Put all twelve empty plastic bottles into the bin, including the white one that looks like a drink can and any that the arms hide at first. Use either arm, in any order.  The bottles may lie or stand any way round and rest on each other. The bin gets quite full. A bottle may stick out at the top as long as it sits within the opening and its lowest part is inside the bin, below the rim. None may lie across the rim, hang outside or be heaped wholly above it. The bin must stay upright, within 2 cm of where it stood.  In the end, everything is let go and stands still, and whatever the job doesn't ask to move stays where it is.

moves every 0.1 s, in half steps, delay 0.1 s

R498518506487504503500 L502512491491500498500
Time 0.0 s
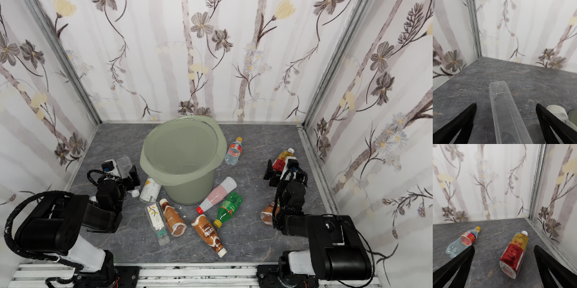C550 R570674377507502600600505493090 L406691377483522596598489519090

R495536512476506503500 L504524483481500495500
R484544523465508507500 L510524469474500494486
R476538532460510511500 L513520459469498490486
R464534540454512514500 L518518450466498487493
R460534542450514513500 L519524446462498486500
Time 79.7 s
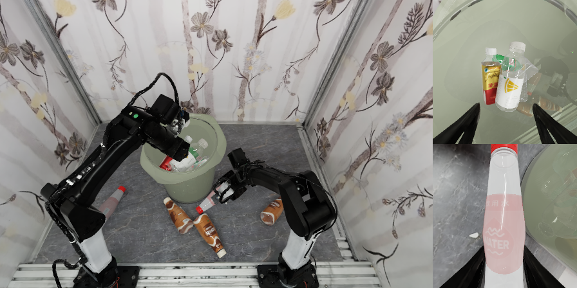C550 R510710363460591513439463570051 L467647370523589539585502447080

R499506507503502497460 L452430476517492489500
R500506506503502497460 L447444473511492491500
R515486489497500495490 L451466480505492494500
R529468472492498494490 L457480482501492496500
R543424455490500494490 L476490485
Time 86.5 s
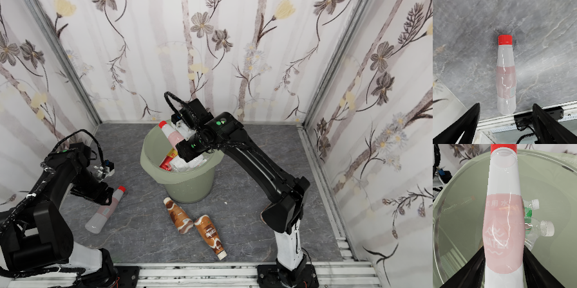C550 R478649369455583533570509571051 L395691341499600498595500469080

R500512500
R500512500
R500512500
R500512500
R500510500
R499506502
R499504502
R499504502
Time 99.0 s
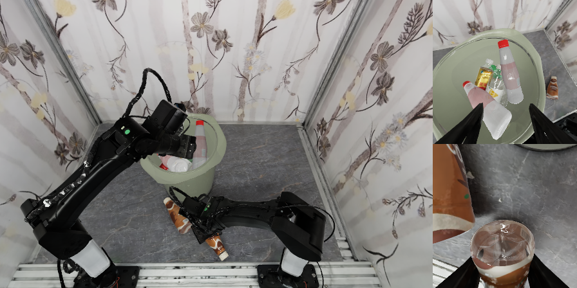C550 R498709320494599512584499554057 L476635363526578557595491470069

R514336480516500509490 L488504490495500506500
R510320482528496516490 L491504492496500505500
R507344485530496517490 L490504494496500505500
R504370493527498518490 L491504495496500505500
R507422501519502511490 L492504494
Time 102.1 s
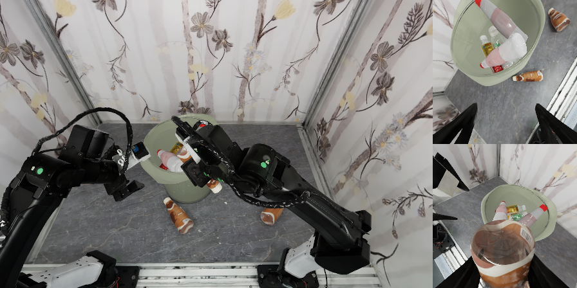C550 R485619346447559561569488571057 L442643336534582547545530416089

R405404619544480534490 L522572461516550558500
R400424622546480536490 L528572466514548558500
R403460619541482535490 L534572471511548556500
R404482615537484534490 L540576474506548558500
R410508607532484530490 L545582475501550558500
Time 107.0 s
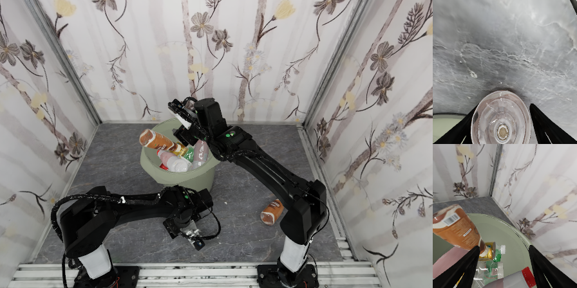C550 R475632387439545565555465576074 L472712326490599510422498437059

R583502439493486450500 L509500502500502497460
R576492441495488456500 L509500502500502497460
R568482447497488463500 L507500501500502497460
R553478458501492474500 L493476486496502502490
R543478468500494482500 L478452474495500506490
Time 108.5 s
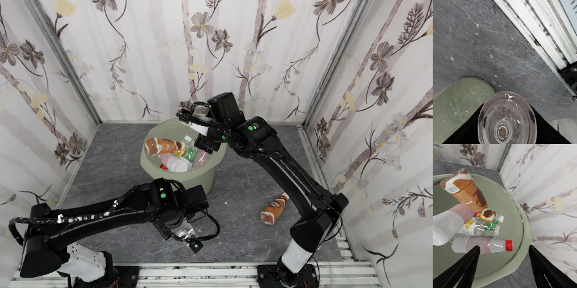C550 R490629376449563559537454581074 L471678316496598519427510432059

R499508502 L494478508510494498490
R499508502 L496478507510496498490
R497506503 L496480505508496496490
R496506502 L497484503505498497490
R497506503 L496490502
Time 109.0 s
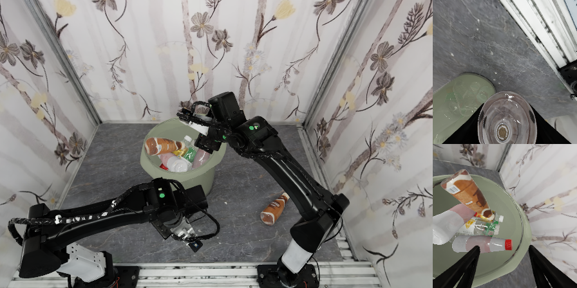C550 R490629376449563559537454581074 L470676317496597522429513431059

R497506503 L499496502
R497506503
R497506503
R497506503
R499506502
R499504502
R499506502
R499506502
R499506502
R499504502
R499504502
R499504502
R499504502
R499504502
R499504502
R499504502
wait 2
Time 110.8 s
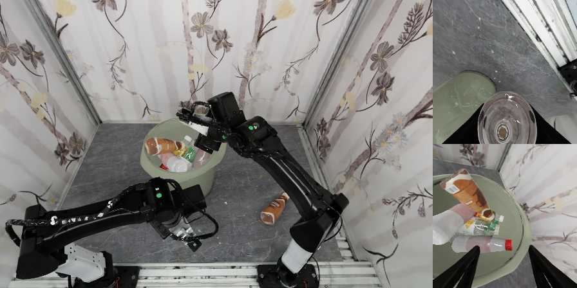C550 R490630376449563559537454581074 L470675317496597523429513431058

hold
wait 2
R509504492489506504500 L496476502508490499490
R518508484479512509500 L491452505518482497490
R537512474464520514510 L492408509530472489490
R551512464455528520510 L491380514541468482490
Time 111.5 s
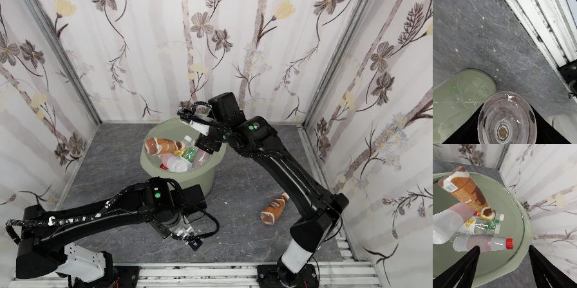C550 R492632376451566557541460582078 L470670317497596528433518428058

R567508452445536525506 L502352520546468470490
R574498440442544529500 L509342526549470463490
R583492432442550532500 L518346538543472458490
R589488428442554532500 L523356548536474457490
R592498428446558530500 L542366577534476450490
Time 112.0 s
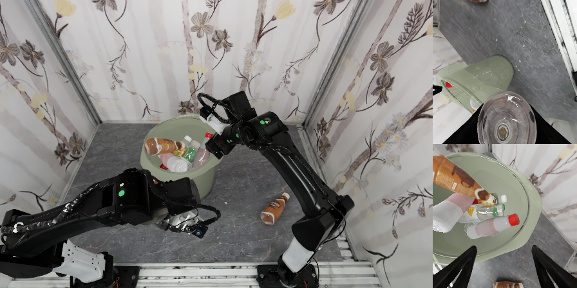C550 R509638371458578546570495571083 L476637321519583553455555430058

R590514430444560526500 L565372599535480443490
R588538430445562522500 L577390620527484434490
R585554433445562519500 L590396626521490426490
R584566434445564516500 L591410628510496422490
R581566438449566514500 L592418630504504420490
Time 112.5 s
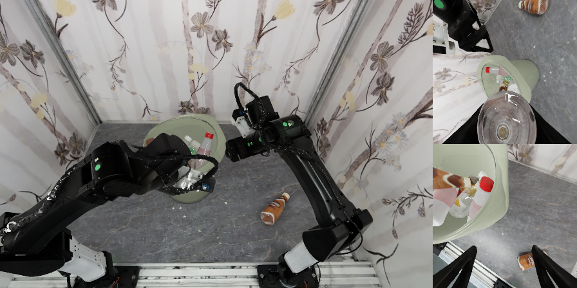C550 R528648363468588536592520534083 L484621344537568564488572431058

R580570439451568511500 L582436629496504421490
R578574438454570508500 L571448627490502421490
R579576441456570505500 L560466621483500423490
R580578445459572502500 L550482618476500425490
R582578449463574498500 L537500617474498434490
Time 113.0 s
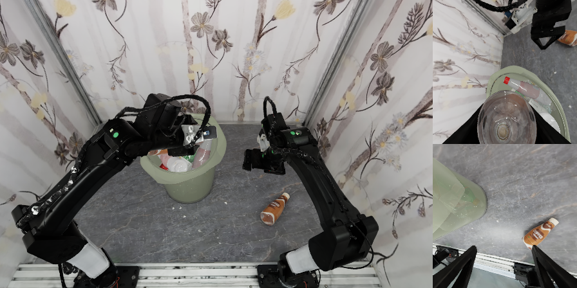C550 R542665355478595523596525490083 L488621367552560561518562424058

R582580452467576493500 L526516618472498443490
R583580454471576488500 L517528614478500455490
R581580456473574485500 L508530609484500466490
R576572459476566485500 L507514585496500473490
R567564460479560485500 L510500563505502478490
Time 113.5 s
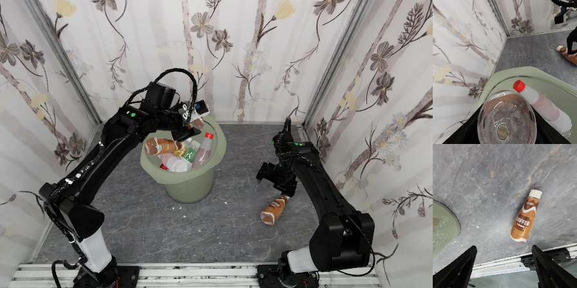C550 R558684348492599509582512444083 L484635389558562553535539415058

R551548464481544489500 L514486536513504482490
R537540466482532490500 L515490520512504486490
R520522473487520494500 L514494514509504489490
R511512475488512495500 L511482512510504488490
R506502477490506497500 L511468512513504488490
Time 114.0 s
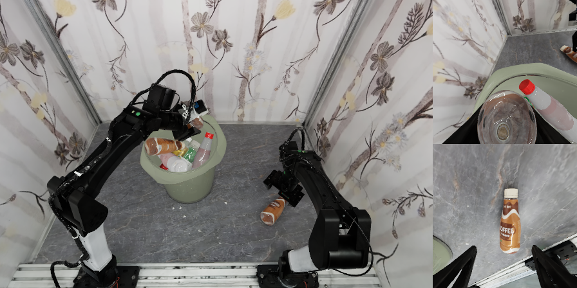C550 R565691345497600505570506429083 L485638392559561552535538415058

R505502475488504498500 L511470512513504488490
R503502474488504498500 L509468511512502489490
R503502474488502498500 L509470511512502489490
R504502477488502498500 L508472509511502491490
R501500480490502499500 L506474508509502492490
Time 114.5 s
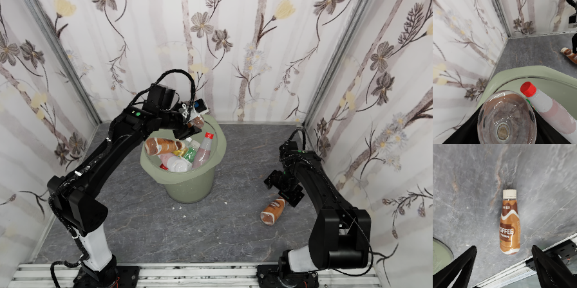C550 R565691344498600504569504428083 L486637393561559553536539415058

R502500486493500499500 L505480504508502494490
R501500493 L502484501504500495490
L500490497
L497492497
L497492497
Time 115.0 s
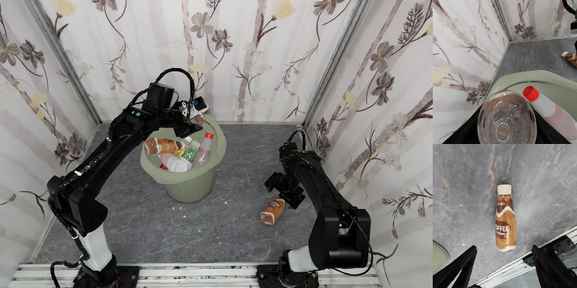C550 R565691342499600500568501427083 L486635393563555554537540416058

L498496499
hold
hold
hold
R513508519504496501500 L500500500500500500516
R526518537507490501500 L500500500502500501516
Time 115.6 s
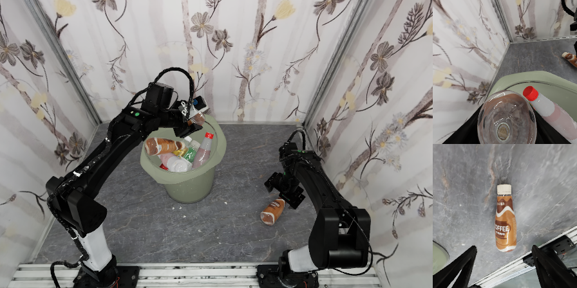C550 R566691342499600500568501427083 L486635393564555554537540416059

R533544551510492501500 L500500500502500501515
R532564558514492499500
R519580542511494499500 L497498497499500502500
R509588526508494499500 L495494493
R501580514506494500500 L489482485496500502500
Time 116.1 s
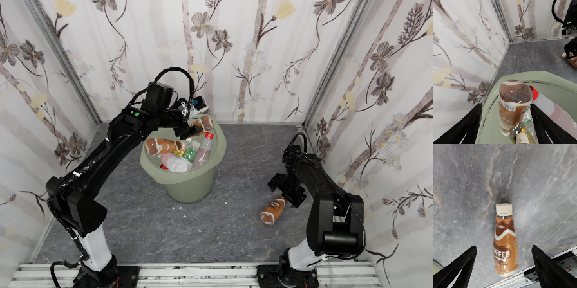C550 R571704347499600500569501428083 L486635393564555554537540416073

R501568511506496500500 L484470479496498499500
R499548510506496500500 L467462465493494499500
R499536504503496500500 L455468451488490498500
R499520504 L440480444483486501500
R499512504 L431494445481482505500
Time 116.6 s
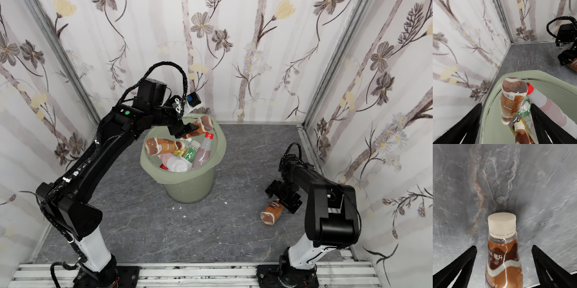C550 R571714347499600500570501428083 L479624386563554557542539418073

R499506504503498500460 L423516451477480509500
R499504502503498500460 L423536458473478511500
R497504500502498501460 L420546464471476512500
R498504499502498501460 L420544464473476514500
R498504499500498500460 L426538467476478513500
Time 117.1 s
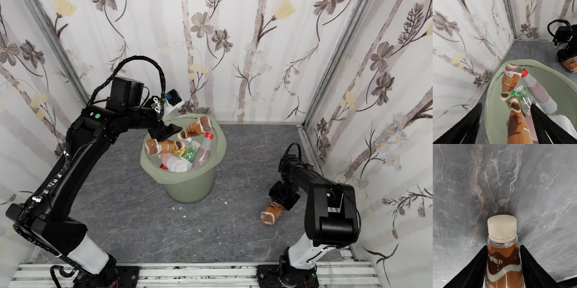C550 R571714348499600501570501428046 L466623379555559559550533420073

R498504496500498500460 L434532470478480510500
R497486487496498502460 L448532478481484510500
R497466476490498502490 L459534484482486509500
R498432475490498502490 L476536491485490508500
R497398476490498502490 L485536496486494507500
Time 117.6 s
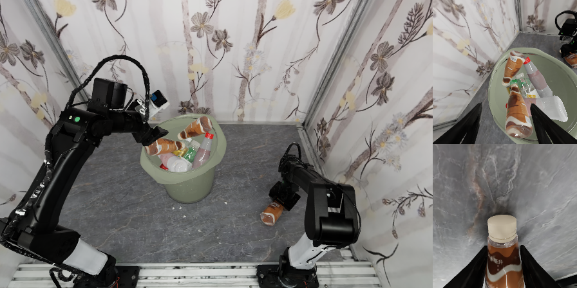C550 R571711345498600496571498429046 L457622375549562561556531423073

R481366495501492508490 L490534499488496508500
R467354501507486514490 L492532501489496507500
R449362502510480522490 L492532501489496507500
R435370503513474524490 L492532501489496507500
R436392504515476523490 L493528502491496505500
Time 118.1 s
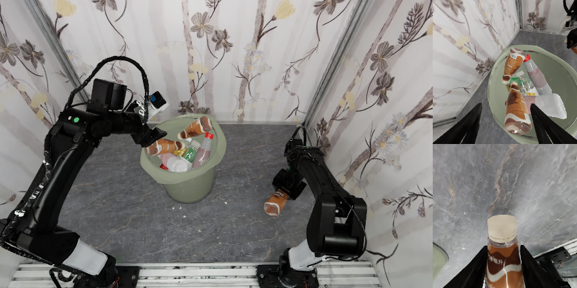C550 R568689349494600503575507435046 L456623374548564560556530423073

R445408509516478518490 L496520502493498505500
R463438503510486513490 L497514503
R474460499508492509490 L499510504
R483474496505496507490 L502508504
R484476497505496507490 L503506505
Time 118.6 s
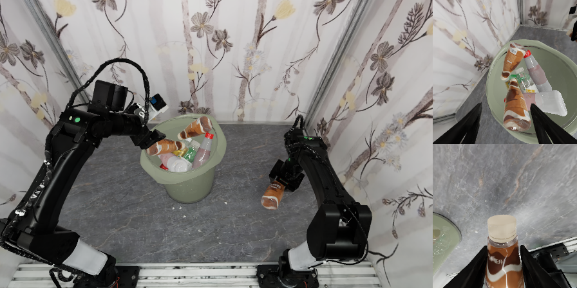C550 R563681351488599506580513441046 L455625374546567559557529423073

R486476498508498506490 L502506504
R486476501508498506490 L503502503
R487478503508498506490
R492484504505498504490
R496492502
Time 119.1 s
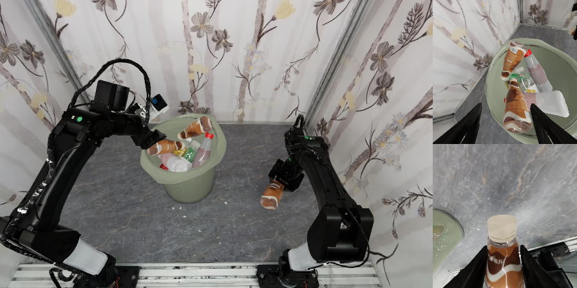C550 R561678350486599509580517442046 L456626375545567558557529423073

hold
hold
hold
hold
hold
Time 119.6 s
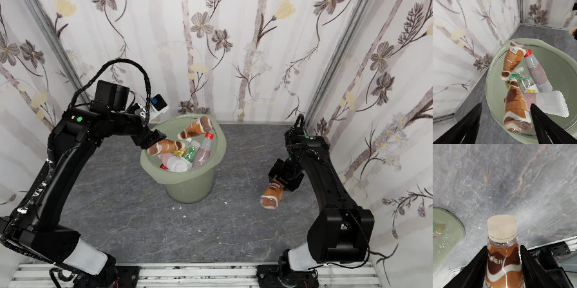C550 R561678350485599508580517443046 L456626375545567558557529423073

R486480504505494504490 L486500498495488496500
R468460507508488509490 L470500498489476491500
R446426515517478514490 L446500499486460486517
R431402517523470519490 L428498499483446483517
R417382514532466521490 L406498497484432479509
R411374509536464522490 L394494492488424477500
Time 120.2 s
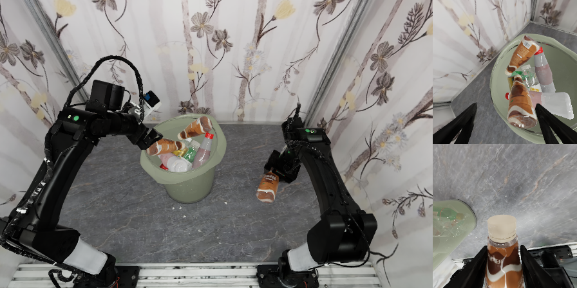C550 R551662355476595519586530458046 L447628377536570562574519435089

R404374508540466523490 L385498494493420474500
R400372510543468526490 L384498502502418473500
R393372525548472527490 L395504506506426474500
R387372541551474527490 L409504509511434478500
R379376563558476528490 L431500507513450482500
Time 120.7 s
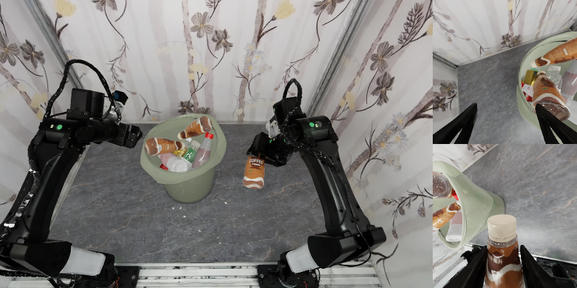C550 R530636357456582538586550491046 L426633376514571569597505476089

R372382584562478529490 L448496503513464488500
R369400597562480526490 L469486503512478492500
R366402604566484524490 L482478503512486495500
R365414608568482515490 L490476502513492497500
R365422608573482506490 L492478501511494499500
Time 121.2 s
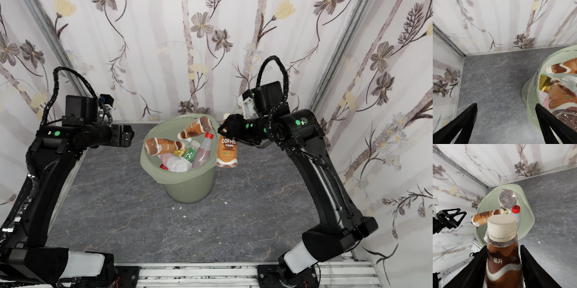C550 R502619369437558551577557529047 L420635376507569572599500490089

R371462603570478491490 L493480499508496499500
R378498596566476477490 L493480499508496499500
R399536580554476464490 L494482498508496499500
R415556567546476455490 L496486499506498500500
R447568539526480451490 L497494500
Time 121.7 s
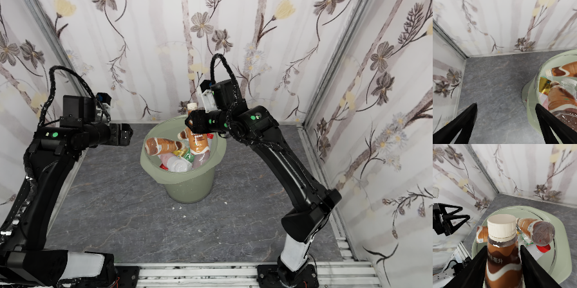C550 R480627379437558551576531558047 L420632376506566575600500492089

R467576517511482449490
R481562507503488459490 L500504503
R483548504499492467490 L502504501
R489538509501496480490 L502504501
R493532515505500491490 L502504501
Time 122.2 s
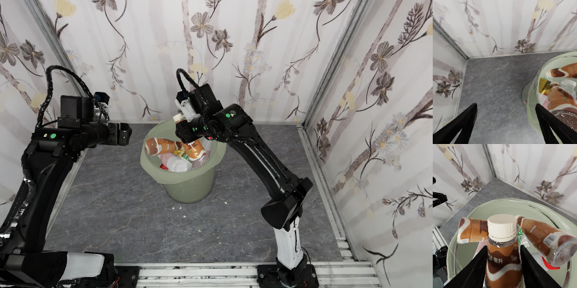C550 R475635379445569546574515566047 L419632376506566575600500492089

R501532514502502494490 L502504501
R503520513504504498490
R501486514510504506490 L502504501
R500480516512504507490
R497472516514504509490
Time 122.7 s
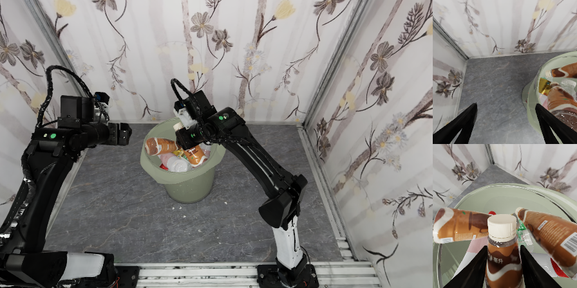C550 R476644378449576541574514565047 L419632376506566575600500492089

R497466516515504510490
R497468516514504509490
R500470516514504509490
R498472514512504507490
R498480512509504505490
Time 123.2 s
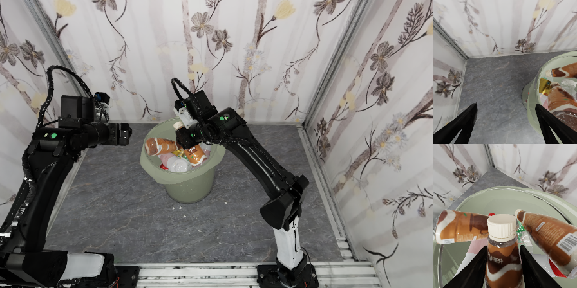C550 R475641379448573545574513565047 L419632376506567574600500492089

R498488509505502504490
R498496506
hold
hold
hold
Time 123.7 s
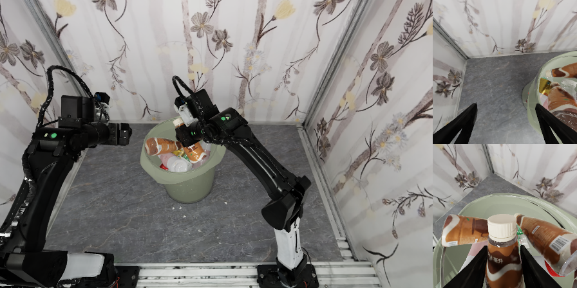C550 R475640380447571547575513565047 L419632376506567574600500492089

R500502503500500500529
R500502503500500500529
R499502502500500500525
hold
hold
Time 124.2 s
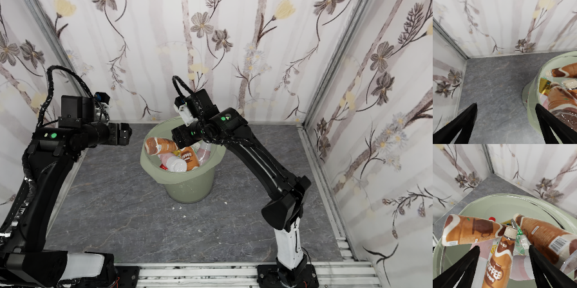C550 R475640380447570547575513565074 L419632376506567574600500492089

hold
hold
hold
R501496498
R503490497
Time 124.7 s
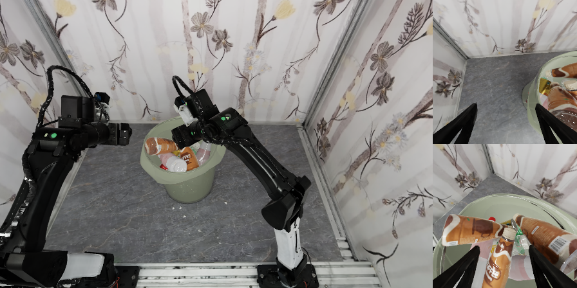C550 R475640380447570547575513565074 L419632376506567574600500492089

R508480494502502501500
R512478489503504503500
R525484482506506502500
R536478476510508506500
R564474467510512506500
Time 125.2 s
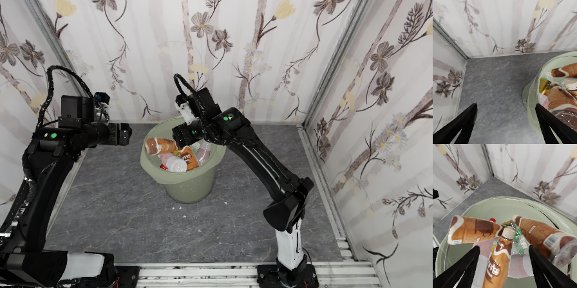C550 R479637377447568550576512564074 L419632376506567574600500492089

R583470470512516505500
R602476481509520502500
R613486493507524498500
R628498503504528495517
R635508504502528491517
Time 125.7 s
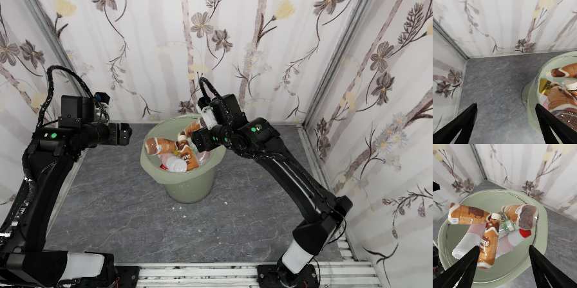C550 R497632373452565559582510556081 L419632376506567574600500492089

R647510506501530490510
R655508508502530488500
R647510506500528487500
R635516501499524489500
R600520496496518489500
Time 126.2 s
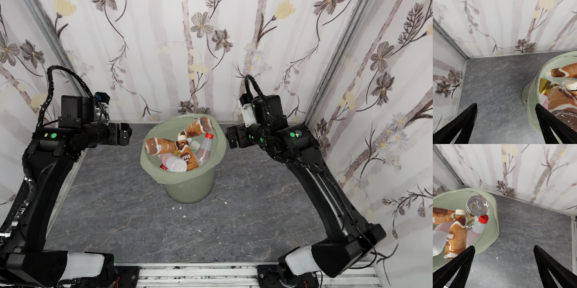C550 R529629376469563572593506535090 L419632376506567574600500492089

R575526495494514492500
R539524494492506494500
R516526493492500494500
R502524491493496496500
R501524490493496496500
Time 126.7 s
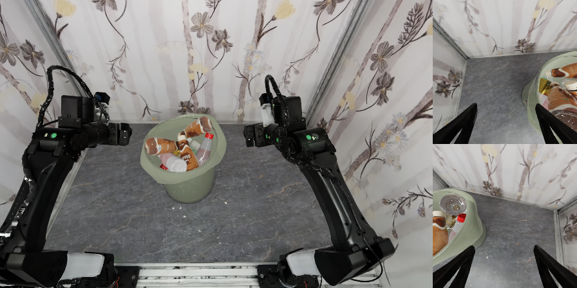C550 R538630376476563574596503528090 L419632376506567574600500492089

R499520492493498496500
R501518493494498498500
R501516493494498498500
R501514493
R500506494
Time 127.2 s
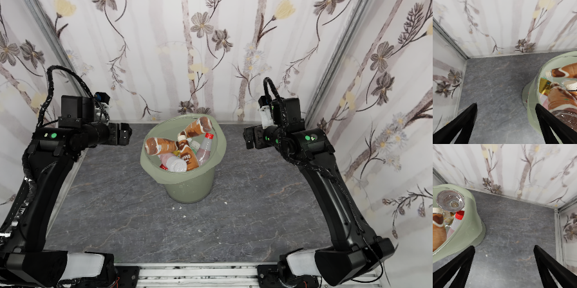C550 R538632376476565572596502529090 L419632376506567574600500492089

hold
hold
hold
hold
hold
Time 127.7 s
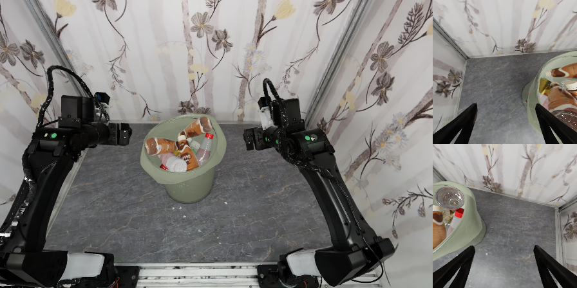C550 R538632375476566572596502529090 L419632376506567574600500492089

hold
hold
hold
hold
hold
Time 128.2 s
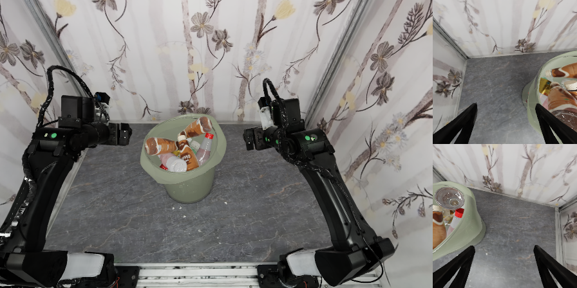C550 R538632375476566572596502529090 L419632376506567574600500492089

hold
hold
hold
hold
hold
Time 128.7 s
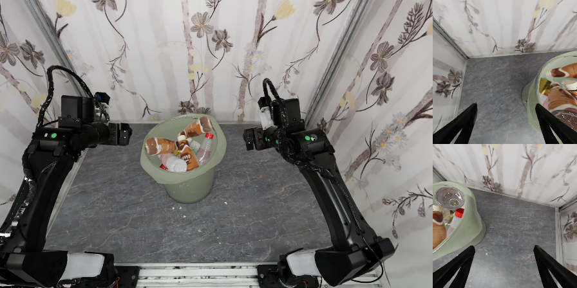C550 R538632375476566572596502529090 L419632376506567574600500492089

done
